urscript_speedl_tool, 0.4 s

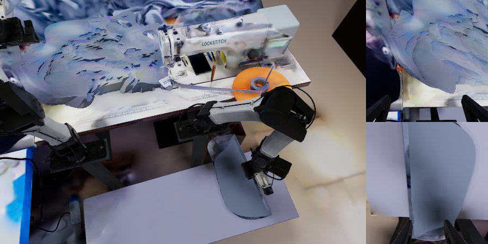R 301 986 264, 4 100 -7, -95 2 -32, 42. L -503 502 545, -12 87 48, 97 0 24, 95. Camera 1145, 0 88 47, 100 0 0

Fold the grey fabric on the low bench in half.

speedl(in_tool([0.000, 0.003, 0.001, -0.01, 0.00, 0.00]), a=5) # right
rq_move(139) # right
speedl(in_tool([0.000, 0.000, 0.000, 0.00, 0.00, 0.00]), a=5) # left
rq_move(0) # left
